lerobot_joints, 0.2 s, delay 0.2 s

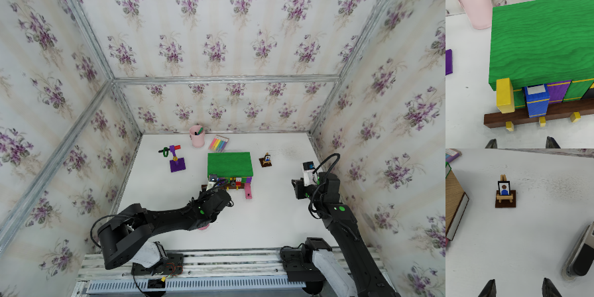R joints -3 45 33 -26 -8 -7, 276 -293 179, 80 11 -59, 13 -99 0, 43. L joints -57 86 37 3 -46 -31, 286 86 110, 87 -2 -50, -7 -99 -8, 40. Camera -118 48 884, 64 -2 -77, -2 -100 0
{"right_j1.pos": -3.5, "right_j2.pos": 45.3, "right_j3.pos": 33.4, "right_j4.pos": -25.7, "right_j5.pos": -8.4, "right_j6.pos": -6.6, "right_grip.pos": 44, "left_j1.pos": -56.6, "left_j2.pos": 85.8, "left_j3.pos": 37.1, "left_j4.pos": 2.9, "left_j5.pos": -45.6, "left_j6.pos": -31.0, "left_grip.pos": 42}

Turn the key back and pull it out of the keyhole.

{"right_j1.pos": -3.5, "right_j2.pos": 45.3, "right_j3.pos": 33.4, "right_j4.pos": -25.7, "right_j5.pos": -8.4, "right_j6.pos": -6.6, "right_grip.pos": 46, "left_j1.pos": -62.8, "left_j2.pos": 91.1, "left_j3.pos": 40.2, "left_j4.pos": 6.0, "left_j5.pos": -59.0, "left_j6.pos": -14.2, "left_grip.pos": 43}
